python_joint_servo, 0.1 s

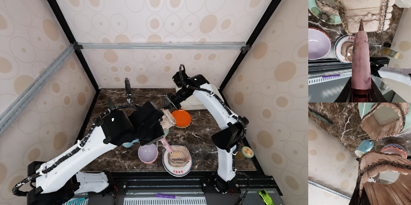R joints 31 120 132 -83 -42 76, 333 10 263, -12 69 -71, -67 -59 -46, 4. L joints -57 78 94 -73 3 -75, 161 35 304, 25 -50 -83, 21 -81 54, 23. Camera -57 66 794, 64 -2 -77, -1 -100 1
right.servo_j([0.533, 2.103, 2.303, -1.456, -0.726, 1.318])
right.gripper.move(0.004)
left.servo_j([-0.998, 1.358, 1.641, -1.279, 0.059, -1.302])
left.gripper.move(0.023)

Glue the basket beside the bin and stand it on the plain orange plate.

right.gripper.move(0.000)
left.servo_j([-1.041, 1.324, 1.551, -1.227, 0.030, -1.351])
left.gripper.move(0.000)
